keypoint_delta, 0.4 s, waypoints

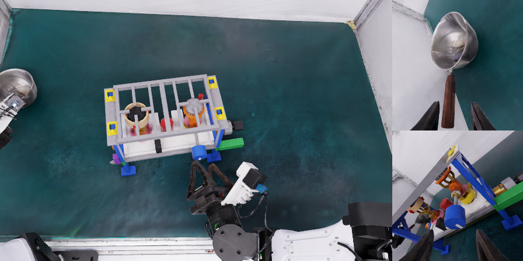R 47 592 203, -30 8 95, 67 73 15, 55. L -460 636 334, -27 61 75, 60 71 -36, 36. Camera 724, 4 90 44, 100 -5 0

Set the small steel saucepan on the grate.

R500500500496496499503502501 L504491520482509481486519479
